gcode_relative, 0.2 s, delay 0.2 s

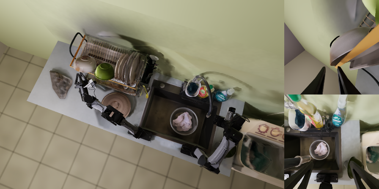R 276 -274 318, 45 1 -89, 0 -100 -1, 92. L 244 771 335, 79 46 41, 52 -12 -85, 32. Camera -6 209 1535, 21 7 -97, 33 -94 0

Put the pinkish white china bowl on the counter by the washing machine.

T2 G91 G1 X8.6 Y3.3 Z5.5 A-0.1 B0.0 C-0.4 S31.6
